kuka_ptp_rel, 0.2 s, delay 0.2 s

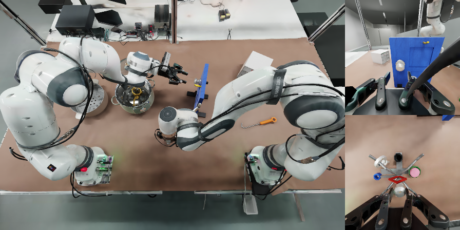R joints 42 32 35 -118 -19 144 101, 101 51 64, -13 3 -99, -19 -98 0, 38. L joints -37 34 0 -104 -97 119 136, 463 -56 205, -20 -94 -28, -98 21 0, 56. Camera -51 22 935, 35 1 -94, 0 -100 -1

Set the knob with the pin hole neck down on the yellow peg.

R: PTP_REL {A1 0.11, A2 -0.18, A3 -0.07, A4 -0.10, A5 0.21, A6 0.01, A7 -0.09}
R: GRIP(0.0)
L: GRIP(56.2)
